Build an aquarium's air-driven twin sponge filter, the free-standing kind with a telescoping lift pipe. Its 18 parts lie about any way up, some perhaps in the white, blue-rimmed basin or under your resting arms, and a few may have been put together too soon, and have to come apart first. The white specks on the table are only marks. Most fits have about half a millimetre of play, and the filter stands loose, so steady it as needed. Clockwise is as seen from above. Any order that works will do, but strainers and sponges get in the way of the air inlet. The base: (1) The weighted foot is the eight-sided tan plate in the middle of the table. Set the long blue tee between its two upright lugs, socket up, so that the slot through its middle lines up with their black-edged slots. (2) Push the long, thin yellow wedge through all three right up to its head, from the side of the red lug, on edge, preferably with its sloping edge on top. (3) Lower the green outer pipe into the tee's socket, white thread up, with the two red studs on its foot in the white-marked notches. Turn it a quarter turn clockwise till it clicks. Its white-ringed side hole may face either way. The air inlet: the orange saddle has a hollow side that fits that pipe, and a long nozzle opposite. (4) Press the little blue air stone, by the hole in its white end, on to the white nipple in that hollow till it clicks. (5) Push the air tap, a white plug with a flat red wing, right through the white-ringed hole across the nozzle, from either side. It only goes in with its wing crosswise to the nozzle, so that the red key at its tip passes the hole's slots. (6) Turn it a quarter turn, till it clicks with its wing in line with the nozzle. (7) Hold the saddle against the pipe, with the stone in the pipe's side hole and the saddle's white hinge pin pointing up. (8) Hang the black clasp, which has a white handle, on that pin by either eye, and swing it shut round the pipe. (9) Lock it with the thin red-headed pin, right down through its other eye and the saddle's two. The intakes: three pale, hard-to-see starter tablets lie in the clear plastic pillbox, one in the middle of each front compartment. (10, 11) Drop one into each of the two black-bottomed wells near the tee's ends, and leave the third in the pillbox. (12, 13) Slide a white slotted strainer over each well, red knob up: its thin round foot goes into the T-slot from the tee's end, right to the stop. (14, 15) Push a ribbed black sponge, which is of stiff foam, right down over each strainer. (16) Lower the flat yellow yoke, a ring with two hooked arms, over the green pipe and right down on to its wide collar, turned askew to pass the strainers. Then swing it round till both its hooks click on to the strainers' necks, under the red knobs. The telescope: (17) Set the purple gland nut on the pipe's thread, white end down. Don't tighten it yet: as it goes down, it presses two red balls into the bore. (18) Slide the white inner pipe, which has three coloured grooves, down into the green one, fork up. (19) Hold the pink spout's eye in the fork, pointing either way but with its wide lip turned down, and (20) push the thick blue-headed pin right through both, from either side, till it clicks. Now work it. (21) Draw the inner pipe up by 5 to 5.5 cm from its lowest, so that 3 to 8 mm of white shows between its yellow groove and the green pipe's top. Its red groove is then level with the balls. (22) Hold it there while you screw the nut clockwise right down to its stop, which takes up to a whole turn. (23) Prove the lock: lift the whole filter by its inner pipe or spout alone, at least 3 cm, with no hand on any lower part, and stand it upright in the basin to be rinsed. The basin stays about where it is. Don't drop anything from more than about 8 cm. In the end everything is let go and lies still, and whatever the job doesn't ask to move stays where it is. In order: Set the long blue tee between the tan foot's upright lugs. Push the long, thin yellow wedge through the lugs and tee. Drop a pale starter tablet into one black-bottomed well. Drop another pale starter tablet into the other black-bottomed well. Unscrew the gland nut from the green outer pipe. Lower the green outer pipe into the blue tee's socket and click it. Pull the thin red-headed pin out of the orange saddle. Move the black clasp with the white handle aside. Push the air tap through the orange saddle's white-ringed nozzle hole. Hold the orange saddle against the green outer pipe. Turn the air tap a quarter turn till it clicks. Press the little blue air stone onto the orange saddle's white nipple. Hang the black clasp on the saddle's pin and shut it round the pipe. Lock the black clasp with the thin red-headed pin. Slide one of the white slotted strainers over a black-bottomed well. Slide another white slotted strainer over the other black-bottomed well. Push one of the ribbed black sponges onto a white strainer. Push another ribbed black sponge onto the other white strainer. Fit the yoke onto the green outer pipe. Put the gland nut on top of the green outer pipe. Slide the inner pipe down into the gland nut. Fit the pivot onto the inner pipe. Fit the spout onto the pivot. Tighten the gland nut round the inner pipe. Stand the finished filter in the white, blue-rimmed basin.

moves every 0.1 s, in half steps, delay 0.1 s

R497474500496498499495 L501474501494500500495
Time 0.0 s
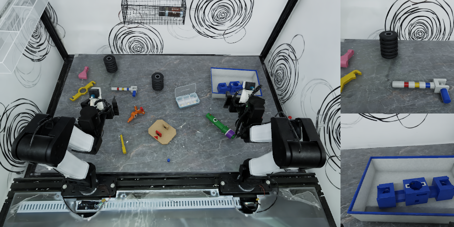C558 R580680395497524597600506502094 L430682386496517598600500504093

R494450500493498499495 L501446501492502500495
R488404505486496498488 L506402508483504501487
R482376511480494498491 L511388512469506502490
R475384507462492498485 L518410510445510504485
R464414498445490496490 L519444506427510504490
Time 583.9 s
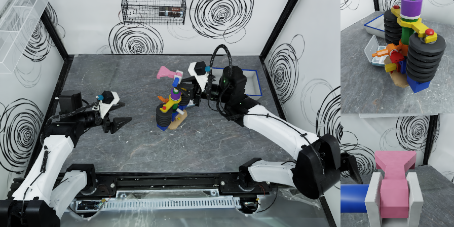C558 R508636368406508532532498595015 L465659353584530546547502412065

R558518498490510496490
R555524498487510496490
R560524502487510496490
R548522495487506496490
R557518503489510498490
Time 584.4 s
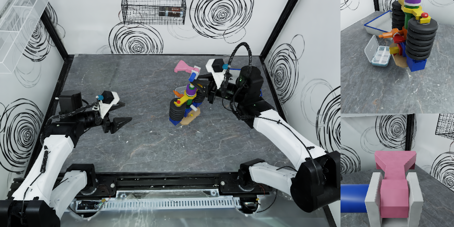C558 R524635374412509546546498589015 L465659353584530546547502412065

R561516509491512498490
R547516502490508499490
R551518506490510499490
R554518511490512499490
R543518503490508499490
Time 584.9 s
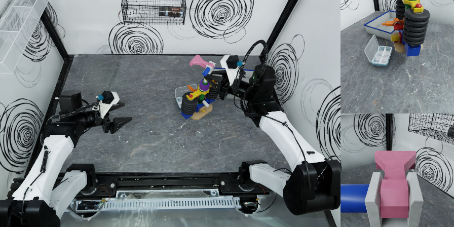C558 R536635380418508556556497583015 L465659353584530546547502412065

R550518513489510501490
R552516520492514500490
R540516515490508502490
R544514526490512502490
R549512536493514502490
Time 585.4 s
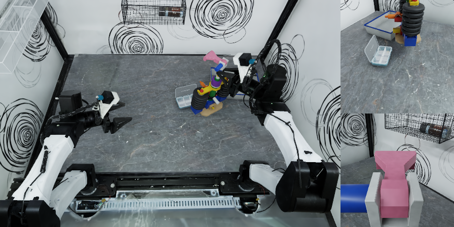C558 R548636385426509567567497574015 L465659353584530546547502412065

R538506529493510502490
R545496537499514501490
R548486546501516501490
R538480539501512501490
R546478547503516503490
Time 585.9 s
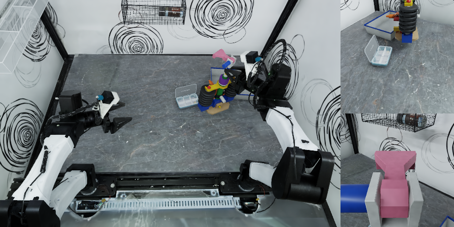C558 R557639392433512573574500568015 L465659353584530546547502412065

R550478553503518503490
R539482543501514501490
R545484551501518501490
R548482554501520501490
R538480545503516503490
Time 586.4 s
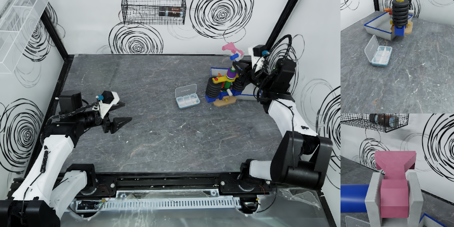C558 R567639402443512581582499558015 L465659353584530546547502412065

R544480553502520504490
R548478557503522503490
R539476549503516503490
R545476554503518503490
R549474560503522503490
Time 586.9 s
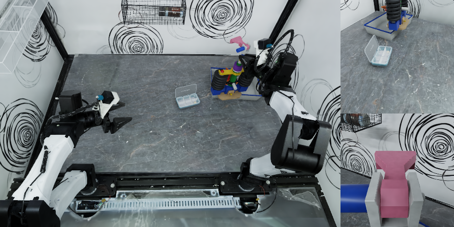C558 R575640412452513587588500548015 L465659353584530546547502412065

R537472549504516504490
R537474549504516504490
R537474546506516503490
R529472539504512504490
R529472537506512503490
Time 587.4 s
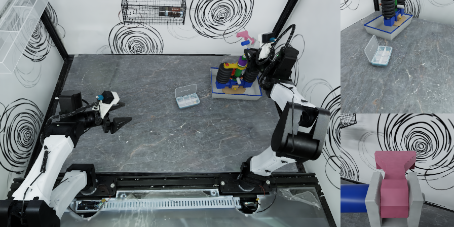C558 R582641422462514592593500538015 L465659353584530546547502412065

R524468533506510503490
R524466533506510503490
R517466523506508503490
R515468519506506503490
R512470516506506503490
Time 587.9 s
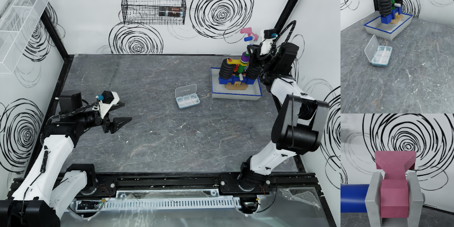C558 R586641427467514594594500533015 L465659353584530546547502412065

R512472519506506503490
R514472520506506503490
R514470520506506503490
R514466520507506504490
R512464514509504502490
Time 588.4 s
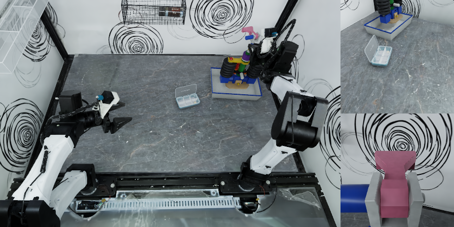C558 R588641430470515594595500530015 L465659353584530546547502412065

R506464508509502502490
R504464504509502502490
R504464504509502502490
R502464504507500501490
R502464504507500501490
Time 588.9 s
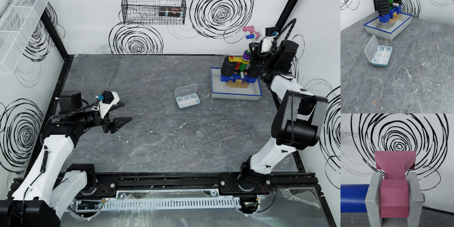C558 R589641431471514595596501529015 L465659353584530546547502412065

R502468504507500501490
R501478501
R501492499
hold
R497498497
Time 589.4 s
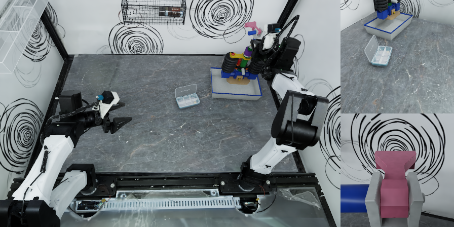C558 R589637432472512595596500528015 L465659353584530546547502412065

R497498497
R497498497
R497498497
R497498497
R497498497
R497498497
R497498497
R497498497
R494506500
R490516502
R492532503
R496548502
R496564502
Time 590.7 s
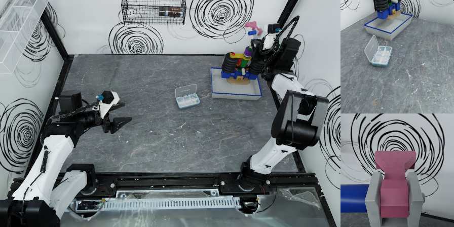C558 R589638431472510595596500528015 L465659353584530546547502412065

R496574504
R498578509
R498576509
R497560506
R496550504
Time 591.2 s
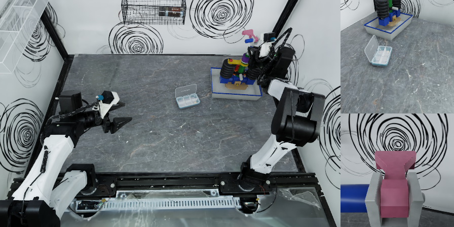C558 R589648431472511595596500528015 L465659353584530546547501412065

R496542504
R496538504
R496540504
R497544503
R497548503
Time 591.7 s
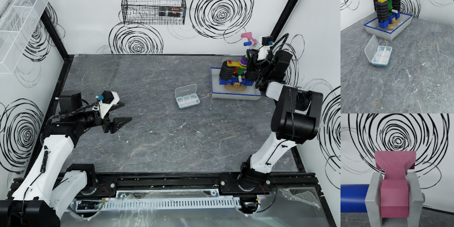C558 R589650431472509595596499529015 L465659353584530546547501412065

R497550503
R497550503
R496548502
R496542502
R496536502
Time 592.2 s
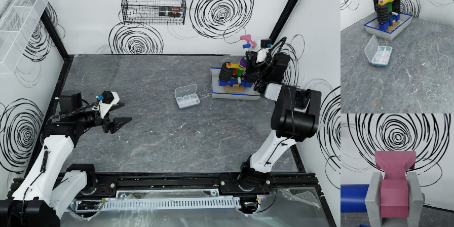C558 R589654431472510595596499529015 L465659353584530546547501412065

R496532502
R496532502
R496534502
R499532501
R500522500
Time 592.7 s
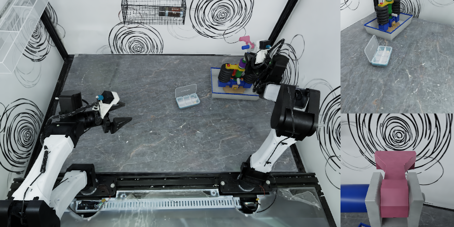C558 R589655432471510595596499529015 L465659353584530546547501412065

R501516499
R501516499
R500516500
R500516500
R500516500
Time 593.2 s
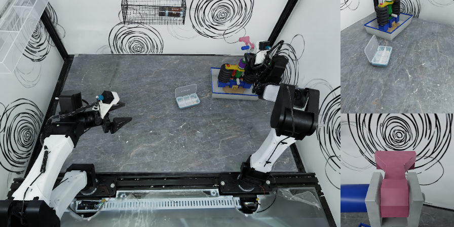C558 R589655432472509595596499529015 L465659353584530546547501412065

R500516500
R500516500
R500516500
R500514500
R500514500
R500514500
R500514500
R501514499
R501514499
R501514499
R501514499
R501514499
R501512499
R500516500
R500516500
R500518500
R501520499
R501522499
R501524499
R501524499
R501524499
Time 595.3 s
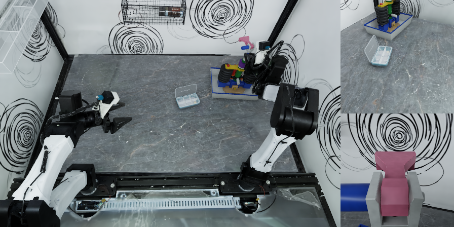C558 R589655432471508596596499529015 L465659353584530546547501412065

R501524499493500502490
R501524499493500502490
R500524497493500502490
R501524499493500502490
R501524499493500502490
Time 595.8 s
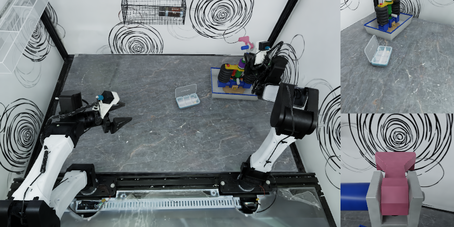C558 R589655432471507595596498529015 L465659353584530546547501412065

R501524499493500502490
R501522499490500502490
R501522499490500502490
R501522499490500502490
R501516499493500502490
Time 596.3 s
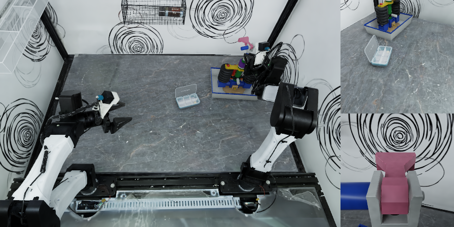C558 R589657432471508595596498529015 L465659353584530546547501412065

R501506496
R500506497
R498506496
R498506496
R500508497
R500506497
R500506497
R500506497
R500504497
R499504499
R499504499
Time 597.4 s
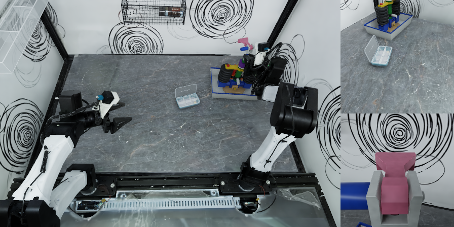C558 R589657432471508595596499529015 L465659353584530546547501412065

R500504497
R500504497
R500504497
R499504499
R499504499
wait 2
R500504500499500501536
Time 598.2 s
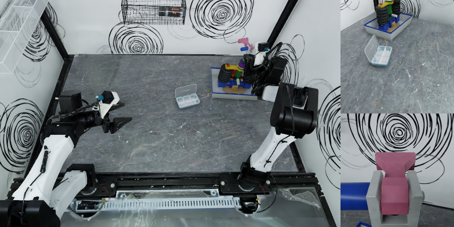C558 R589657432471509595596499529015 L465659353584530546547501412065

R500504500499500501536
R499494501503500500525
R502452513518500495500
R502442515524500494500
R505442515524500494500
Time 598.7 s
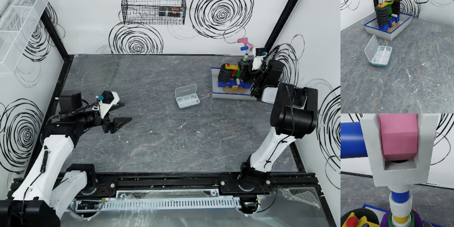C558 R588665430471518594596505528050 L465659353584530546547501412065

R510446504521502495500
R515456489518504495500
R515470465511504497500
R520476445510506498500
R520478424510508498525
